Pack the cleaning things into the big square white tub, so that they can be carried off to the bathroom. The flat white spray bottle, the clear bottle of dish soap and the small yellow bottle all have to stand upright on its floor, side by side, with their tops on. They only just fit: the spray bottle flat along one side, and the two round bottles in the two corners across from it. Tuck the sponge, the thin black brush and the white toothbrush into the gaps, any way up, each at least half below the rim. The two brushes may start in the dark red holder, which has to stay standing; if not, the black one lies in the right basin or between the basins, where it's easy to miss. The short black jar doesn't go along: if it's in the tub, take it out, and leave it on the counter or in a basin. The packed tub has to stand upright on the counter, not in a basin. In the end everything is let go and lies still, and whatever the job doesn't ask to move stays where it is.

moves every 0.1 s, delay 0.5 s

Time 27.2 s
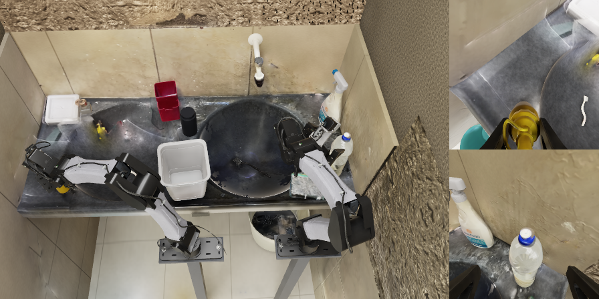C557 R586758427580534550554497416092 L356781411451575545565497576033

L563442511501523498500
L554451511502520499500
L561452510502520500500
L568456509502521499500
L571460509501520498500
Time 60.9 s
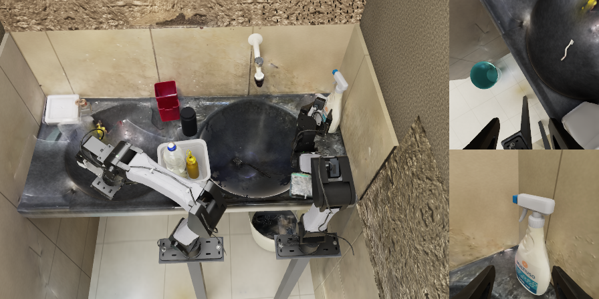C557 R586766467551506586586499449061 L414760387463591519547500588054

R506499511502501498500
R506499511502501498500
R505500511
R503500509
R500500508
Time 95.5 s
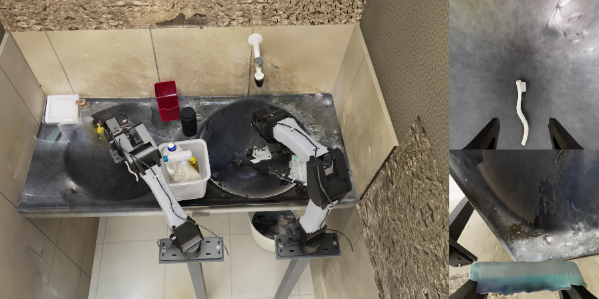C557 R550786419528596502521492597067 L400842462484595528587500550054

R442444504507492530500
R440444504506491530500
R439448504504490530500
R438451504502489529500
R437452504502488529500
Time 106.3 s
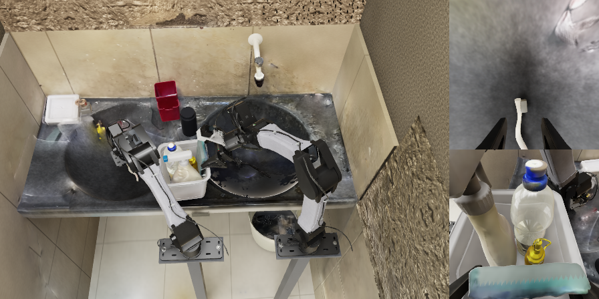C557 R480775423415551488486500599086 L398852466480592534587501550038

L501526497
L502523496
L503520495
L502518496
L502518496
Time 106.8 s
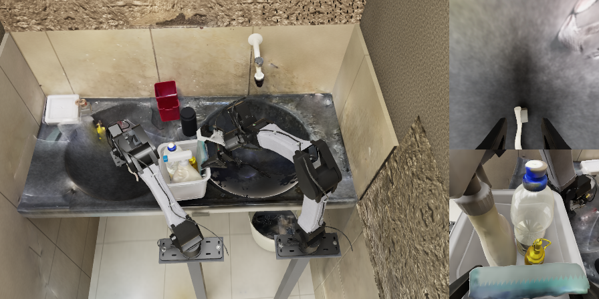C557 R480775423415551488486500599086 L397854468479591536587501550038

L502518496
L503516495
L502510496
L501503499
hold
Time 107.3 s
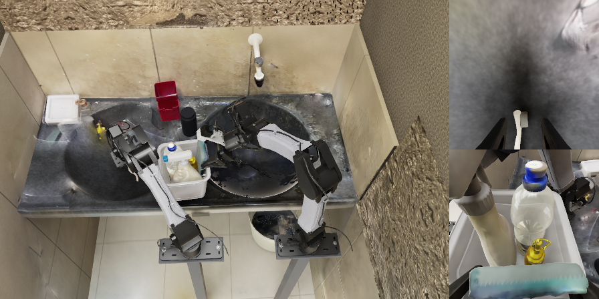C557 R480775423415551488486500599086 L397855468479591535587501550038

hold
hold
hold
L501501501500500500494
L501501501500500500494
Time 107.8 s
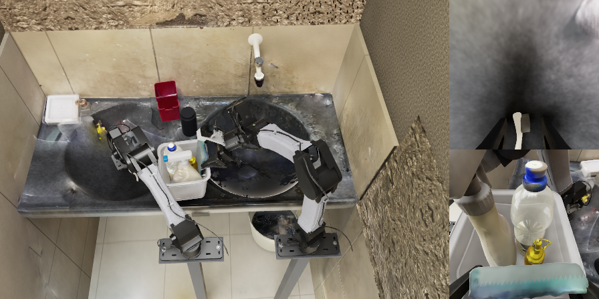C557 R480775423415551488486500599086 L397859466480592534587500550038

L501501500500500500488
L500501499500500501488
L500501499499500501488
L500500499499500501488
L500500498499500500489
L500500498499500500491
L500500498499500500494
L501500498499500500494
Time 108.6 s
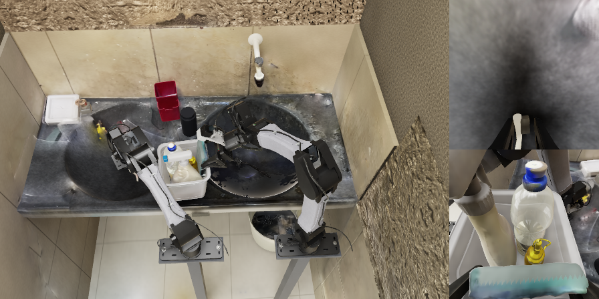C557 R480775423415551488486500599086 L397859467481592535587499550021

L501500498499500500504
hold
hold
hold
hold
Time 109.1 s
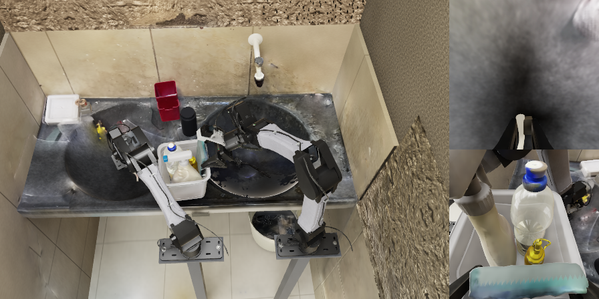C557 R480775423415551488486500599086 L397859467481592535587499550016

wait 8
R504498500 L499492497
R508495501 L496484496
R513492501 L494470494
R517490501 L491455492
R518489502 L487445493
R517488500 L485435499506504504500
R516487499499497501500 L487431502510507505500
R516487498499497502500 L493434501510510505500
R519485498498497502500 L497436502513514505500
R522483497498497502500 L500436502514517506500
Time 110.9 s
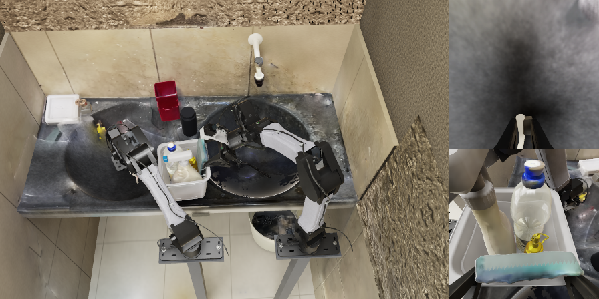C557 R484774424415552490487499599086 L397857463483594531587499550016

R520483497498497502500 L501441504514516506500
R520483496498497502500 L500438507517517508500
R521484494497496502500 L501435508518517509500
R521485495497497502500 L502437507518517508500
R521485495497497502500 L502433508519517509500
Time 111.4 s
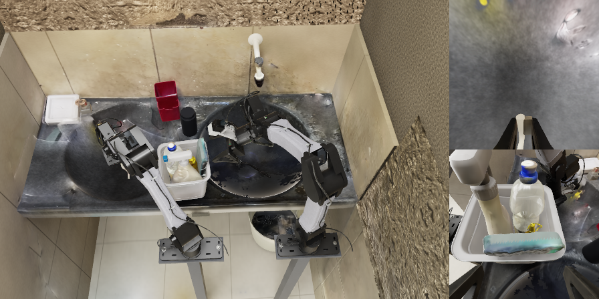C557 R490770426415552491488498599086 L395839460482591538590500543016

R520486493496497502500 L505432506520518509500
R519485493496497502500 L508434504519518509500
R516487493496497503500 L511434503519518509500
R513489492496497503500 L513434501519518509500
R511491492496497503500 L517435498519518509500
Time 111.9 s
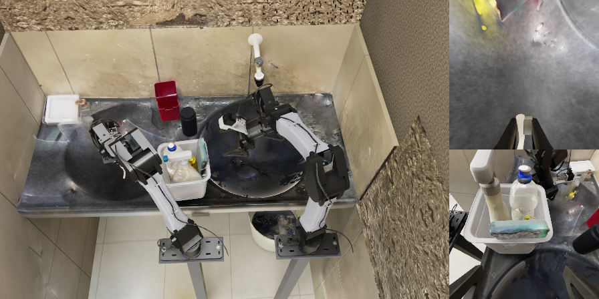C557 R499764428415552492488496599086 L397822456487585551597499525016

R507493493496497503500 L512448501515514507500
R504494494496498503500 L515449499515514507500
R501496494495498503500 L519450496514514506500
R501497495495499502500 L524446490514515506500
R500497496495499503500 L518450494513513505500
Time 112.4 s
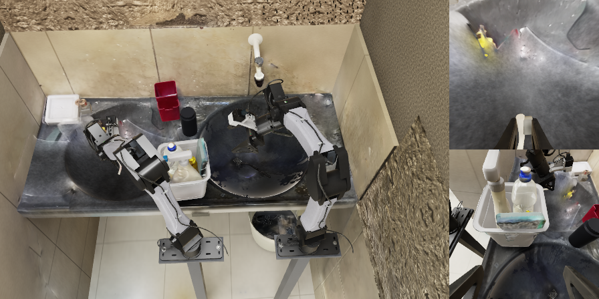C557 R505760429415553491487495599086 L402805453492576565600503508016

R500497497496499503500 L520450493513513505500
R500498497496499502500 L525454490513514504500
R500500499497499501500 L530451486513515504500
L525456490512513504500
R500504501 L526455490512513505500
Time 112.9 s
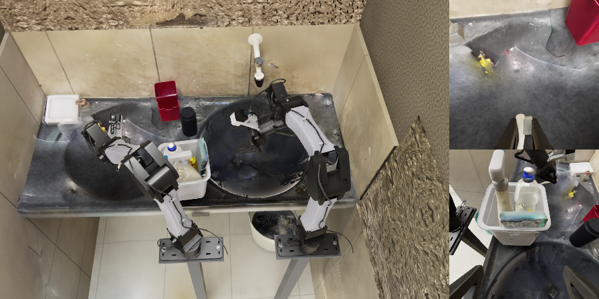C557 R506760428415552490486496599086 L407792450497568574599510495016

R500505501 L529458487512514504500
R500504501 L533456483512515504500
R500502501 L528460487511512503500
L530460487511512503500
L533462485511513503500
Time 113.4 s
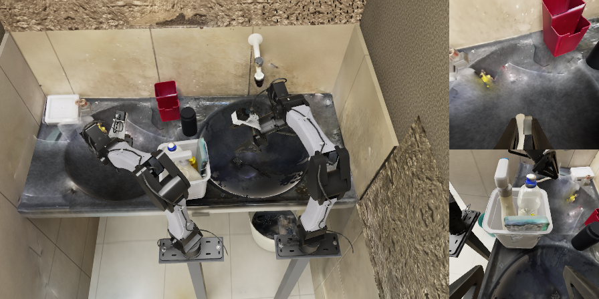C557 R507758427414550488485497599086 L413780446503561579598515485016

L537459481511514503500
L531464484510512502500
L532465484510512502500
L535465483510513502500
L538460480511513503500
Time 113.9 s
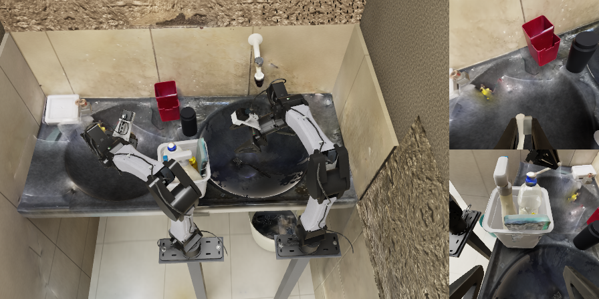C557 R506759427414550487484499599086 L422769441511554583594521474016

L533463484511511503500
L534463483511512503500
L536464482511512503500
L539460479512513503500
L533462483511511503500
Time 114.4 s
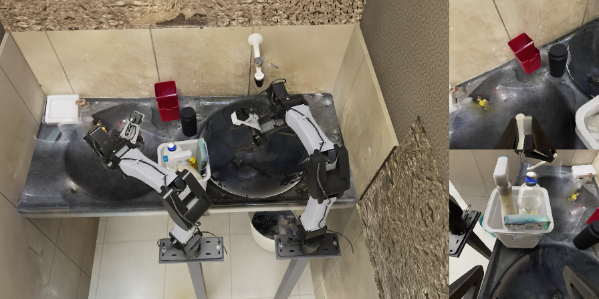C557 R506759427414550487484499599086 L432759434519549585590526465016

L535461482512511503500
L537461481512512503500
L542458478513513504500
L536461482512511503500
L538463481512511503500
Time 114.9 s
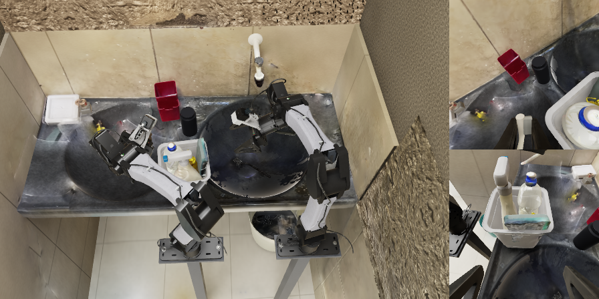C557 R506759427414550487484499599086 L443751428527544586585532458016

L540466479511511502500
L545464476512512503500
L538467480512511502500
L541470480512511502500
L544474478512512502500
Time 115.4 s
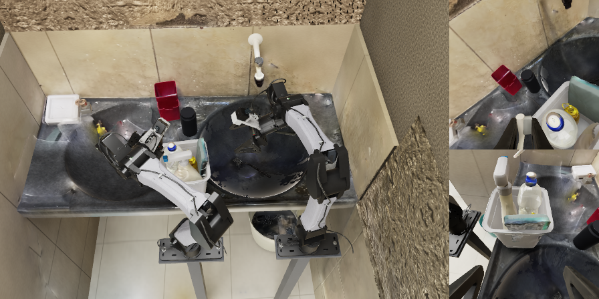C557 R506759427414550487484499599086 L452744423533539586579538452016

L549473475512513502500
L541476480511511501500
L542485481511513501500
L544492480512514502500
L538495483510512500500
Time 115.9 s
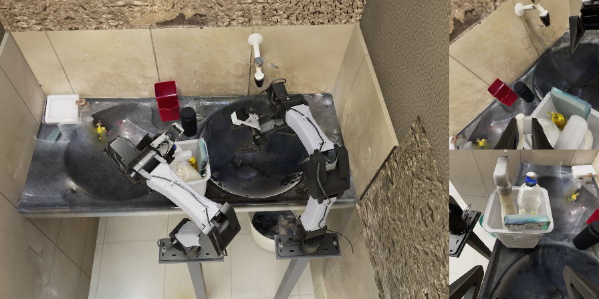C557 R506759427414550487484499599086 L463738416540535585573545448016

L530507486509510499500
L524515491510510499500
L518525495508508499500
L512520497508506500500
L508512499509504501500
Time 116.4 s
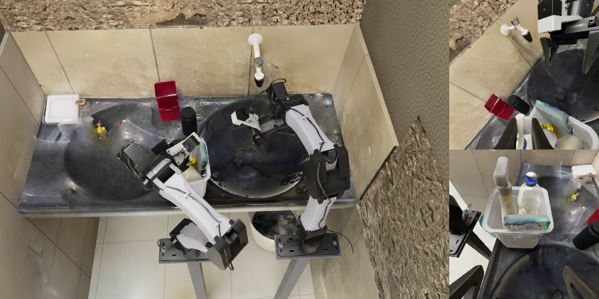C557 R506759427414550487484499599086 L476736410548530583563553444016

L505507500508504500500
L506502500508504500500
L506499499507504500500
L507498499507504500500
L508499498507504500500
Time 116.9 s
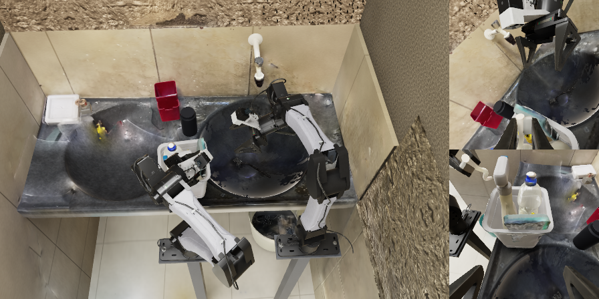C557 R506759427415550487485499599086 L482748406553528580559555441016

L507499498507504499500
L507499498506504499500
L506498498506504499500
L507497498506503499500
L507494498507504500500
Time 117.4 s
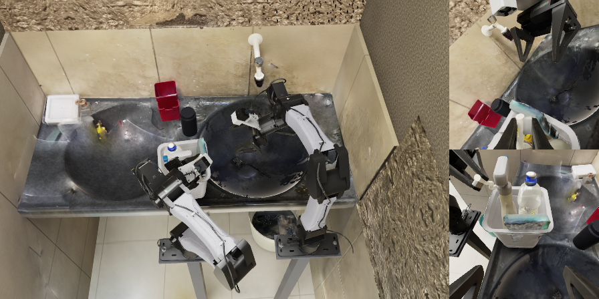C557 R506759427415550487485499599086 L482753407554527580559556442016

L507492498507504500500
L506490498506504500500
L507491498506504499500
L507491498506504499500
L507491498506504499500
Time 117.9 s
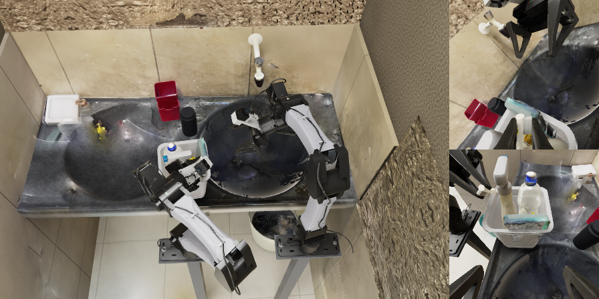C557 R506759427415550487485499599086 L482756407554527580559556441016

L506492498505503499500
L505494498503502499500
L503497499
hold
hold
hold
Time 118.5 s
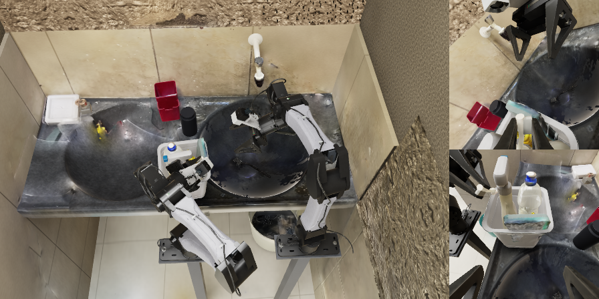C557 R506759427415550487485499599086 L483755407555524580557559443016

hold
L499510499
L499519499
L498525499500501500500
L498523499
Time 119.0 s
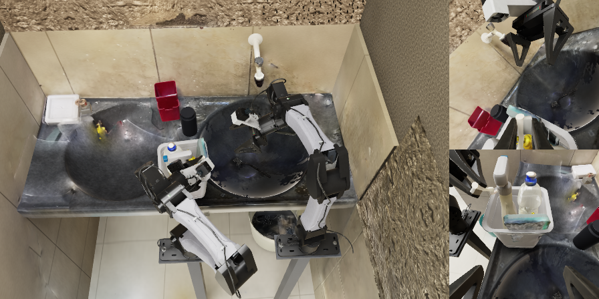C557 R506759427415550487485499599086 L484754407557522579557559443016

L497518499503501502500
L497515500502500502500
L497511500
L497509501
L497508501
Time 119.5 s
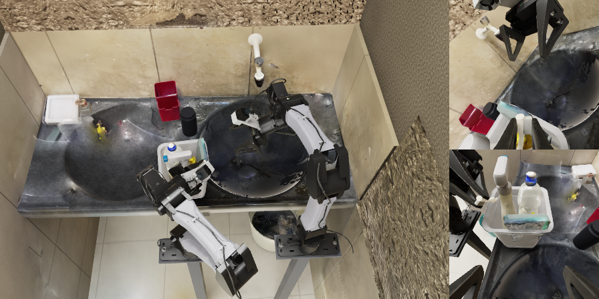C557 R506759427415550487485499599086 L485761406558522578558556441016

L497509501
L497509501
L497509501
L497505501
L498502501502500502500
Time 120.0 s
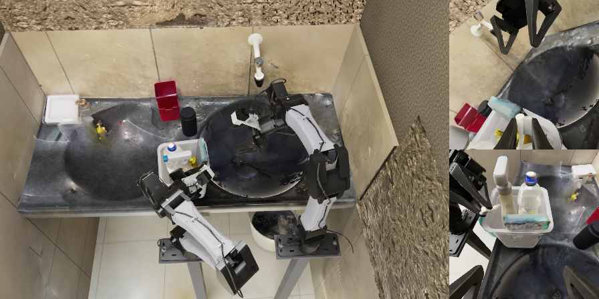C557 R506759427415550487485499599086 L484766406559522578557557441016

L498499501503499502500
L498499500
hold
L498499500
hold
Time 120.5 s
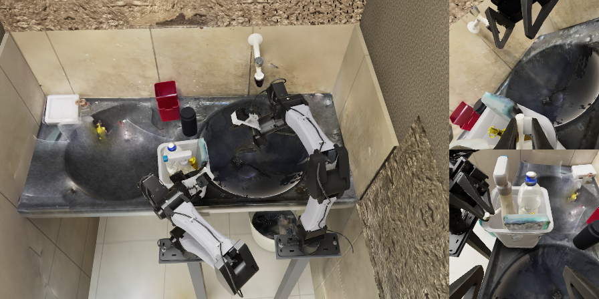C557 R506759427415550487485499599086 L484769406559523578557556440016

hold
L500500500499500500518
L500501500499500500518
L500501500499500500511
hold
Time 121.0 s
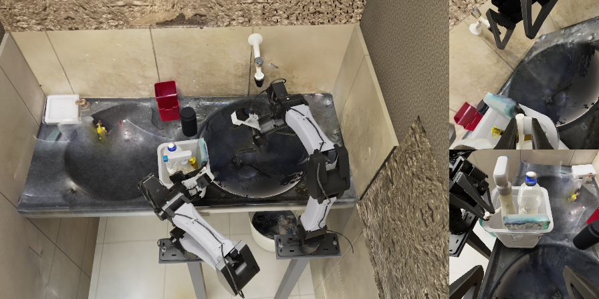C557 R506759427415550487485499599086 L484769406558521579557559442016

hold
hold
hold
hold
hold
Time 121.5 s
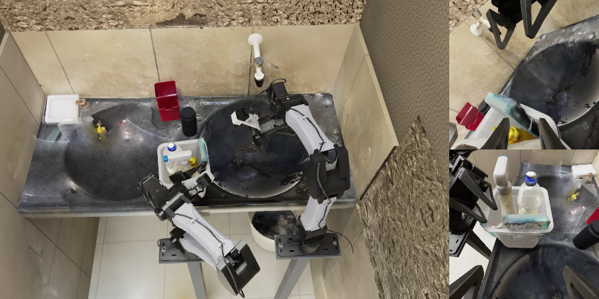C557 R506759427415550487485499599086 L484769406558521579556560443032

hold
R501505501500502499494 L499491500
R503510503499503499494 L499482500
R507521506499506497488 L500468500
R510531508498508495488 L500460500
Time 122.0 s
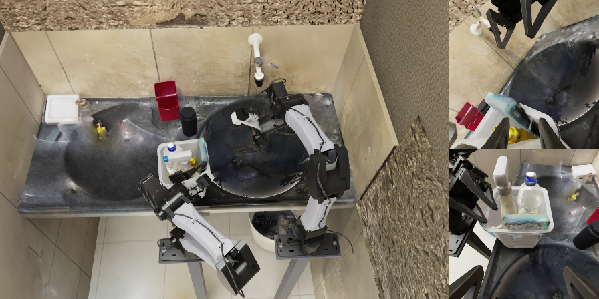C557 R506759427415550487485499599086 L484769406558521579556559443032

R512535509498509494488 L501457499
R511532511499509494488 L502458498498500498500
R511531511500510494488 L502464497494498495500
R511531511500510494488 L503469496491496492500
R512536512499511493488 L502480497486492488500
R514539515500512493488 L501488499482489486500
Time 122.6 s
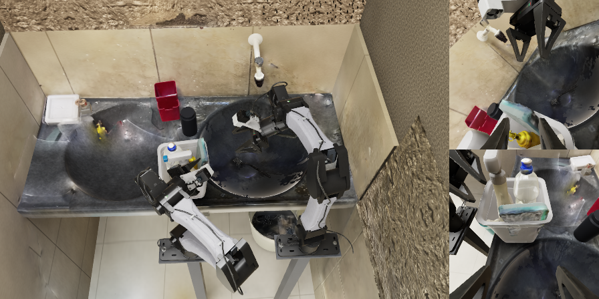C557 R509766429416554491490502599067 L483757407557521579555562444032

R511531512500510494488 L499496499484490488500
R511534513500510494491 L499495501485490490500
R512538515500511493495 L496492504485489491500
R512538513498510494500 L497491505488490493500
R513541514498512493500 L494489508488488493500
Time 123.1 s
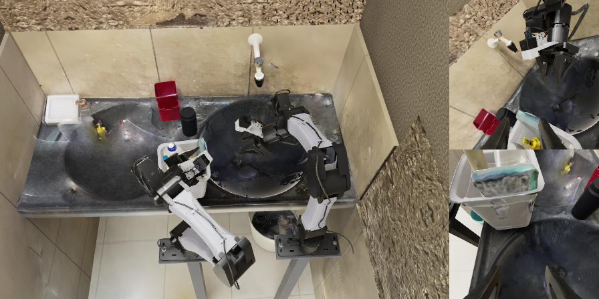C557 R513777432420559498500504600045 L483745406557522579560554442032

R514541515499512493500 L492489511487487493500
R512537512499511494500 L492488511489488495500
R514539514499512493500 L489487515489487494500
R514541515500512493500 L487489519487486492500
R513537513500511493500 L487489518489487494500
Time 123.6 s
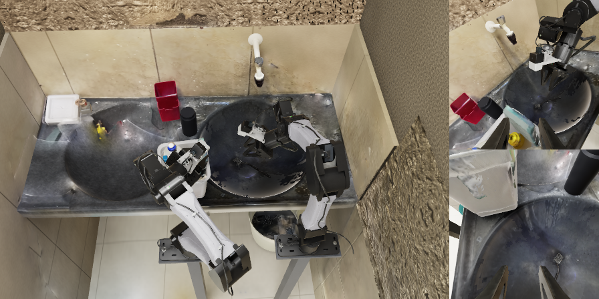C557 R517789437425566506512505599034 L484744407554530579573530438032

R514539513500512493500 L487487520489486494500
R515540515500513492500 L486485522489485494500
R514536513500511493500 L488485520492487495500
R515539514500512493500 L486485524491486494500
R516540514500513493500 L485484526490485493500
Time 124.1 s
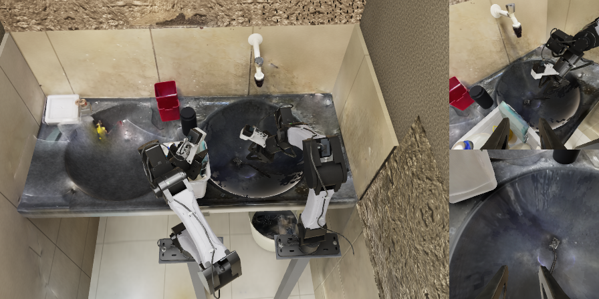C557 R522805441433573513525506597034 L484742411551539577581507442032

R514533511500511494500 L487483523492487495500
R514532510500511494500 L486483526491486494500
R513529511501510494500 L486482528488485492500
R513532511501511494500 L486479533486484490500
R514534509500511493500 L486481534484484489500
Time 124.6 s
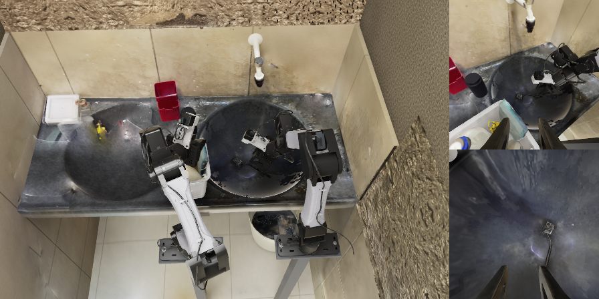C557 R527818446441578519537505593034 L481739417548547574587487452032

R511524506500509495500 L489488523488487493500
R511522506501509495500 L491490518489488494500
R511520506501508496500 L493487513491489495500
R511522505500508496500 L493484516492490495500
R510520504500507496500 L492489516493490496500
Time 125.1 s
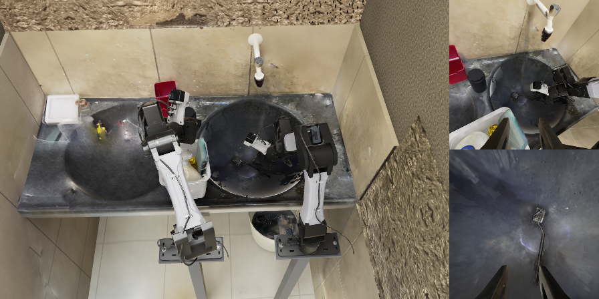C557 R530830450449583523546504589034 L477733430545554571589468468032

R508513504501506497500 L494494509495492498500
R506509505502505497500 L495493507496493499500
R506508505502505498500 L496491507497494499500
R506510504501505498500 L495490509498495500500
R505510503501505498500 L495493509497495500500
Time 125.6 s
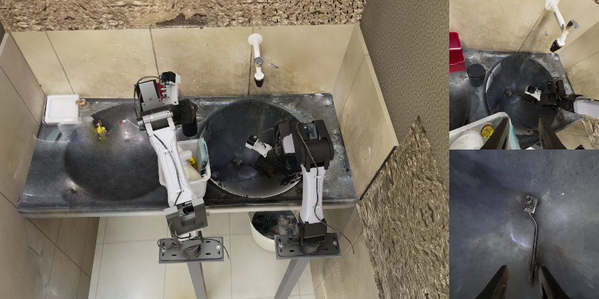C557 R533836452454585525552503586034 L475730437544559568588456481032

R506509504501505498500 L495493509497495500500
R505508505502504498500 L495492509497495500500
R505507504502504498500 L496493506499496501500
R504505504502503498500 L497495503500496502500
R503503504502503499500 L498496501500497502500
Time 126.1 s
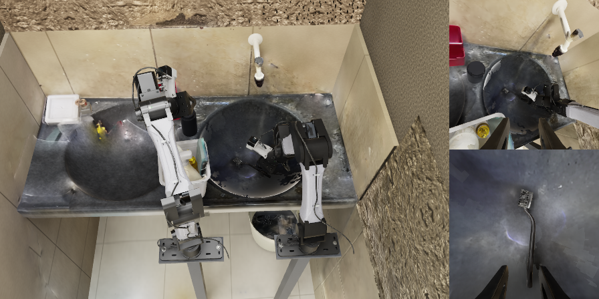C557 R534839452457586526554502584034 L474729441544562565586451489032

R503502503502503499500 L498496501501497503500
R503502503501503499500 L497495501502497503500
R503502503501503499500 L497495502502498503500
R502503502 L497494502502498503500
R502502501 L498494502503499502500
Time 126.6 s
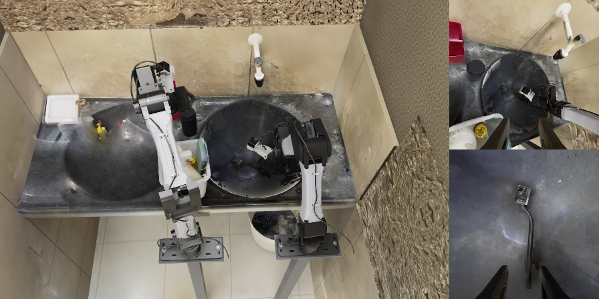C557 R535841453458587527556501583034 L473728443544563564585448493032

R501502499 L499496501
R501501498 L499498501
R500501497 L499498501
R500502497 L499498501
R500501496 L500498501
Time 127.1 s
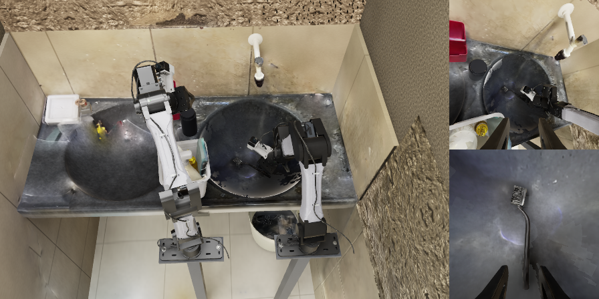C557 R535842454459587529558500582034 L473727443542564565586449495032

R500501497
R500501497
hold
hold
hold
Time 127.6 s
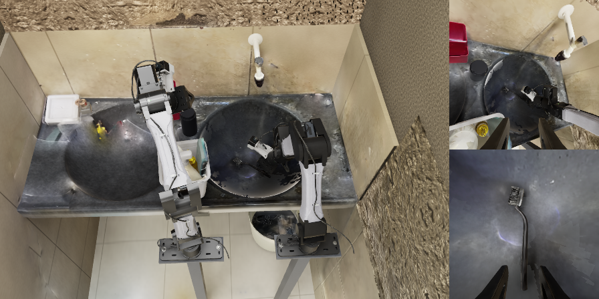C557 R536842454460587530558499581034 L473727443541564565586450495032

hold
R499506502
R497512503
R495522506
R493525510500500501500
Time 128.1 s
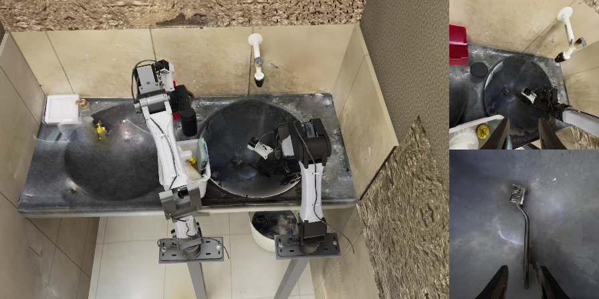C557 R536842454460587529558500581034 L473727443541563566586450494032

R492521516
R492509520504500502500
R491504520505500502500
R490504518505500502500
R490506516504499501500
R490506513503499501500
R490504514503499501500
